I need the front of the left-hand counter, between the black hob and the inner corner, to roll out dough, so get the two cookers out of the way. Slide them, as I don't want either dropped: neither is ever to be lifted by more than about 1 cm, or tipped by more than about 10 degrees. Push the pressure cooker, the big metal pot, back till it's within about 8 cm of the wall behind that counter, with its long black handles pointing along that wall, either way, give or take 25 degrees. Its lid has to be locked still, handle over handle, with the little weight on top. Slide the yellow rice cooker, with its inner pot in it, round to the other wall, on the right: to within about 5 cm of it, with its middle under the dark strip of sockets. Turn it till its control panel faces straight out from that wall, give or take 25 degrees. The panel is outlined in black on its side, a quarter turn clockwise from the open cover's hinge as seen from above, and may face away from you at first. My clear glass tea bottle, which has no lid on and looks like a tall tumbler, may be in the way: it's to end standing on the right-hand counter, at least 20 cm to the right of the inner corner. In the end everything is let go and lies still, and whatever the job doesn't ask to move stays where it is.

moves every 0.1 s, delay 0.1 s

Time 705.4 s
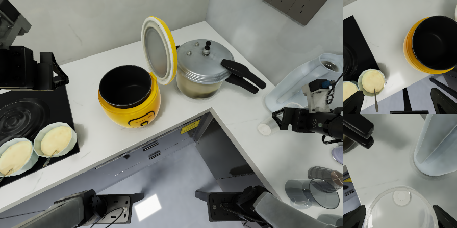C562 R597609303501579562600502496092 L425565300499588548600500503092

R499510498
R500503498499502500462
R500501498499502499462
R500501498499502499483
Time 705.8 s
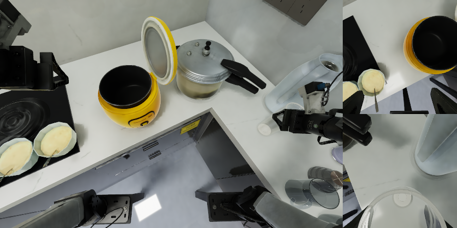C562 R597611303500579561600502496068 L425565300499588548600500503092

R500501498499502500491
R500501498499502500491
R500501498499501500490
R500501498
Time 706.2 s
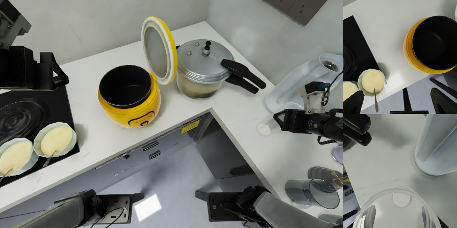C562 R597611303501579561600503496065 L425565300499588548600500503092

R500501498
R500501498
R500501498
R500501498
R500501498
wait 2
R499495498
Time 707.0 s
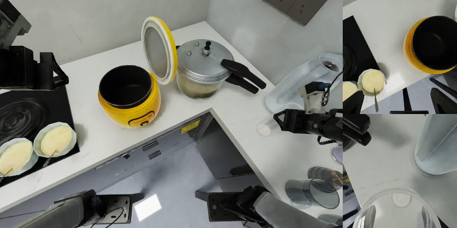C562 R597611303501579561600503495065 L425565300499588548600500503092

R497489497498501501490
R511482497500505500490
R528475500503509497490
R544476502506514495490
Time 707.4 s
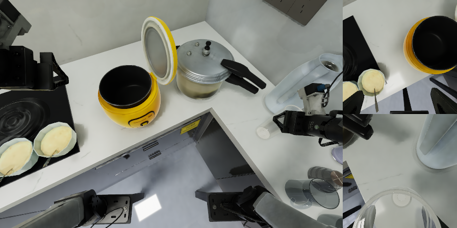C562 R596611299500582557600505493065 L425565300499588548600500503092

R555476504508517494490
R556481504507516496490
R554483504506515498490
R554483505506511498490
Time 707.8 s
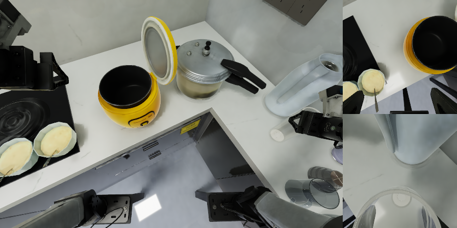C562 R609610297512582555597502475065 L425565300499588548600500503092

R556480506506508497490
R553485507507506496490
R548490507507504495490
R530499507506501496490
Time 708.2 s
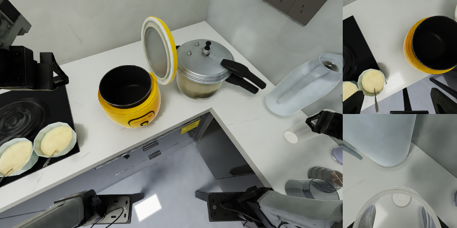C562 R624610295519583553593502464065 L425565300499588548600500503092

R517505506505499498490
R509505505503498500490
R505504503503498501490
R504504503502498501527
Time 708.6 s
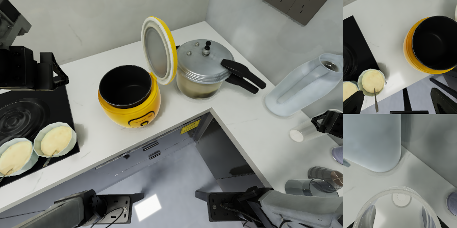C562 R629611296522580555593501462065 L425565300499588548600500503092

R504504503502498501527
R504503503502498501517
R504502503
R504500503503498500500
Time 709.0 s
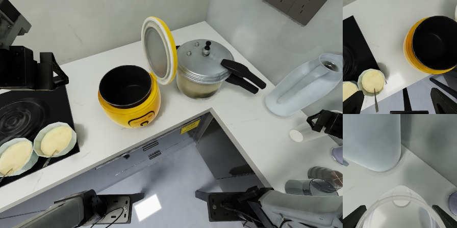C562 R629612296521581555593502462091 L425565300499588548600500503092

R503498503503499499500
R501497503
R499498501
R499499500
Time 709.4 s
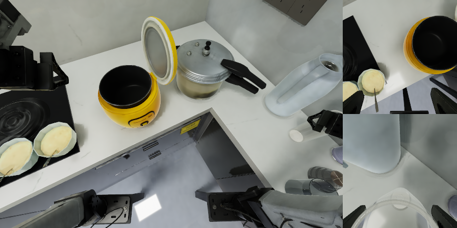C562 R630612297521580557593502464091 L425565300499588548600500503092

hold
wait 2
R499487498
R499474496
R495449496
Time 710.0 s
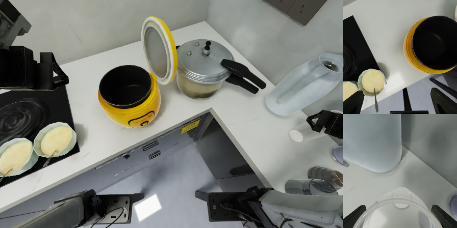C562 R628613296518581556593504464091 L425565300499588548600500503092

R496424500503500495500
R476427512506502492500
R456443524507503491500
R437477529505505495488
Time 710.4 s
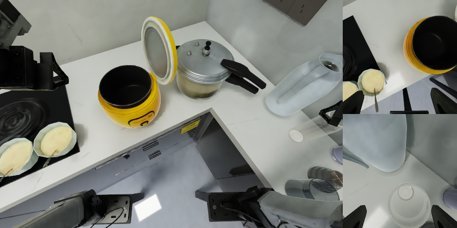C562 R623595297519579558593503464091 L425565300499588548600500503092

R433505526503509499488
R437528521500513501460
R442535519500515501464
R448538519501517500460
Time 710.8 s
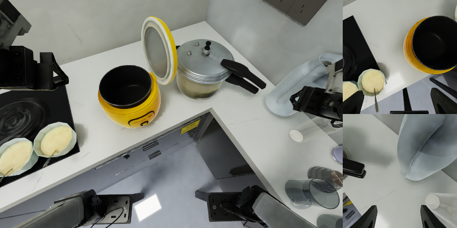C562 R598595309521575563595501468053 L425565300499588548600500503092

R451538519502518499470
R457536520502519499480
R461534521502520498493
R474528518502520498500
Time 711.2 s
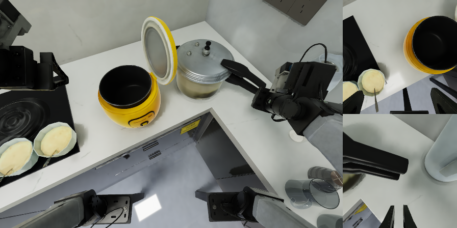C562 R576607319524573565593502464013 L425565300499588548600500503092

R483520513502519497500
R498508506502516497500
R505502501502512497500
R509496500502509497500
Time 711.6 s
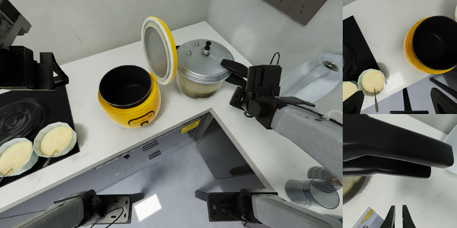C562 R569615324532573561588501453012 L425565300499588548600500503092

R506496500502506497500
R504496500501505497500
R504497500501504497500
R503497501501503498500
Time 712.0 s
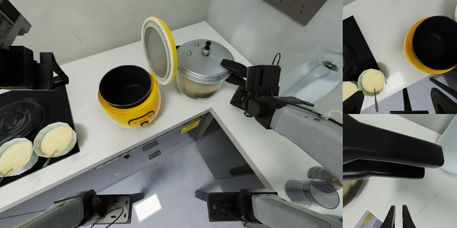C562 R569615324534572561587501450012 L425565300499588548600500503092

R502498501
R501498501
R500498501
R499498502
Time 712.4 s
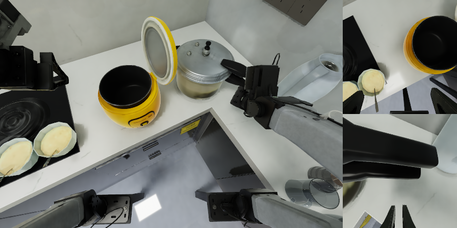C562 R570615323537571560585499448012 L425565300499588548600500503092

R499498502
R499498502
R500498502
R500498502
R500498501
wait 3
R501502512501491500500
R503505523501482501500
R507513525498484500500
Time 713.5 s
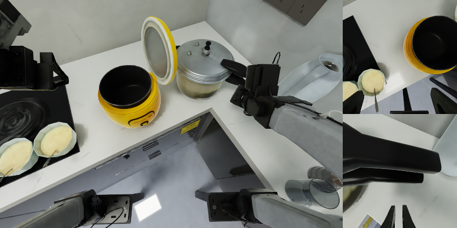C562 R571614326535569563587501451012 L425565300499588548600500503092

R510518521496490500500
R507516519496490500500
R508512519497490500500
R509506522498486500500
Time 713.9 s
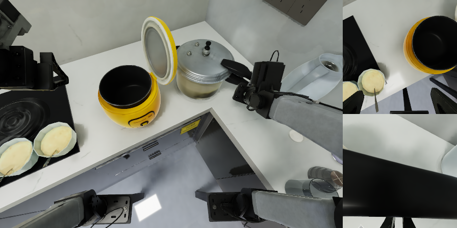C562 R574619334528571564591500459012 L425565300499588548600500503092

R509502526499483500500
R510500530500480500500
R509500534500478500500
R508500536500477501500
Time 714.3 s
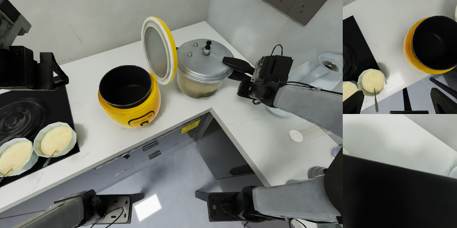C562 R579621342520573566596500471011 L425565300499588548600500503092

R506500537500476501500
R503500537500476501500
R500501537500476501500
R497501537501477501500
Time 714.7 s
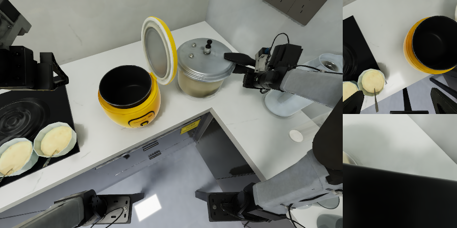C562 R583621355506574567599501490011 L425565300499588548600500503092

R495501537501477502500
R492501537501477502500
R491500537501477502500
R488501536501477502500
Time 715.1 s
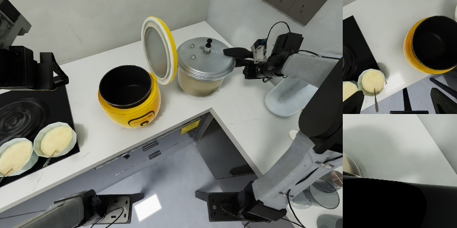C562 R583622369491575565599502511011 L425565300499588548600500503092

R485501535501476503500
R483502535502477503500
R481502537503477503500
R484498536505482502500
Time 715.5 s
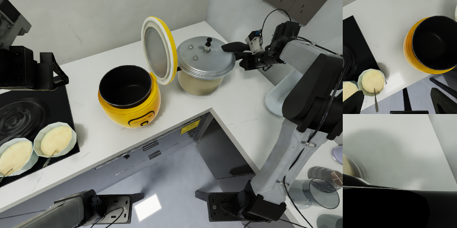C562 R582622380479576561596504527011 L425565300499588548600500503092

R487495536508486500500
R493494512507490501500
R499494490504492501500
R502495463501498502500
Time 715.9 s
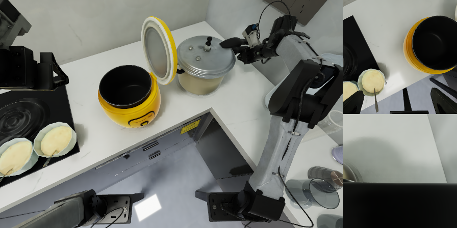C562 R581622390474573563593501537011 L425565300499588548600500503092

R504489443499503503500
R501488427497511503500
R497485422498517503500
R491484418498521503500
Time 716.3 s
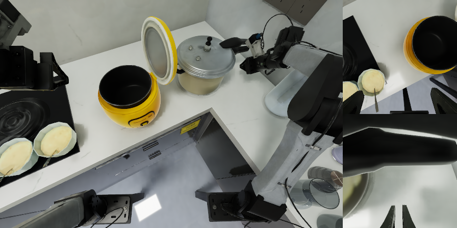C562 R581622372476573564594502533011 L425565300499588548600500503092

R489487417498523504500
R482496418501522505513
R476504419503520505513
R466514432509510507533
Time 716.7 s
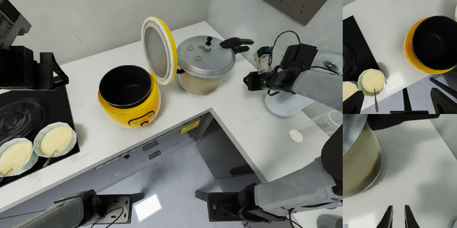C562 R577617346489570570599503513021 L425565300499588548600500503092

R458520446516501508528
R460526466518490509540
R460530477516481510528
R464528490517474511525
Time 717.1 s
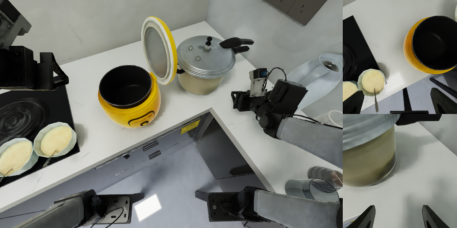C562 R567618334489549586599501512072 L425565300499588548600500503092

R464532493515469511513
R468533493514466511506
R469527494514464511500
R474519494511468510500
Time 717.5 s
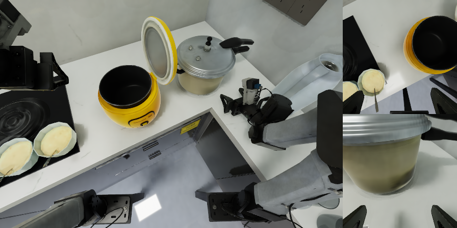C562 R560624338463524590592501538091 L425565300499588548600500503092

R479510495510473508500
R484504491505481507500
R488505489499488506500
R492504489497493504500
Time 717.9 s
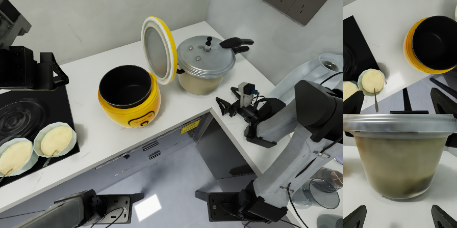C562 R556627339442510581581500558091 L425565300499588548600500503092

R496503492498496503500
R498503493498497502500
R498504493497498502500
R499504494497498502500
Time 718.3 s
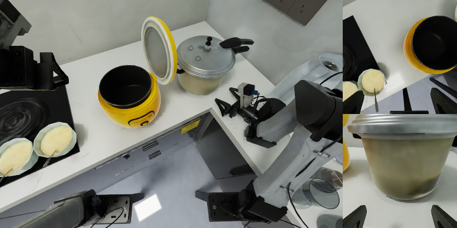C562 R554627338439509579579501561091 L425565300499588548600500503092

R499504496
R499503496
R499503497
R499503498
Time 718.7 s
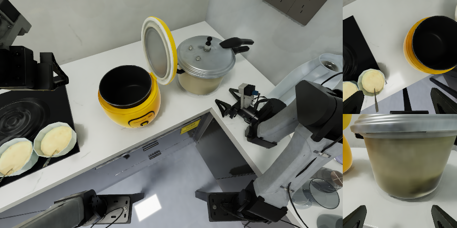C562 R554627337438509578578503562091 L425565300499588548600500503092

R500502498
R500502499
hold
hold
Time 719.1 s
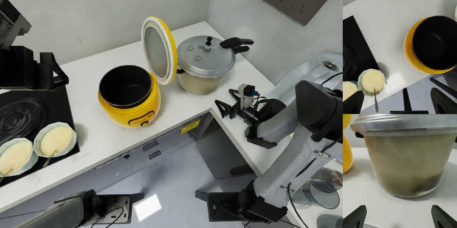C562 R554627337438510577578504562091 L425565300499588548600500503092

hold
R501503511499502500500
R502506523499503501500
R495505535499504500500
R487502540500503499500
R482497537502502498500
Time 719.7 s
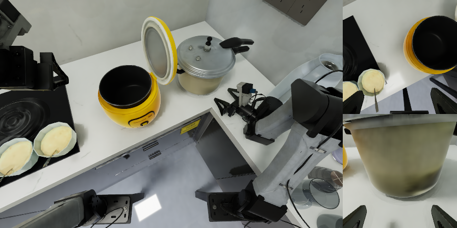C562 R554630342438512578579507561091 L425565300499588548600500503092

R484496533503503498500
R485496531503504499500
R484496531502504500500
R480498537502504501500
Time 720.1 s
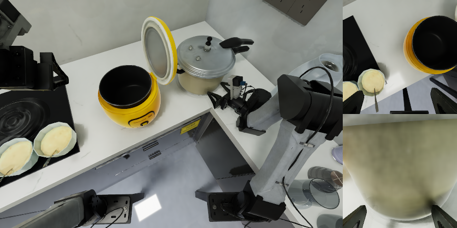C562 R548631351439512578579505561091 L425565300499588548600500503092

R471498543502502502500
R464499547
R463501546500501500500
R463501544
